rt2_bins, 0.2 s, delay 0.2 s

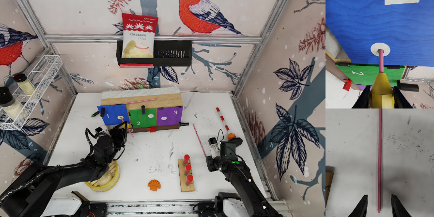R 221 -296 49, 48 10 -87, 20 -98 0, 33. L 346 138 182, 95 -29 -13, 11 -8 99, 32. Camera -116 -31 883, 63 -2 -77, -1 -100 2

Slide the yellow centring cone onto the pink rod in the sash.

0 128 128 128 128 128 128 165 132 131 128 128 128 128 255
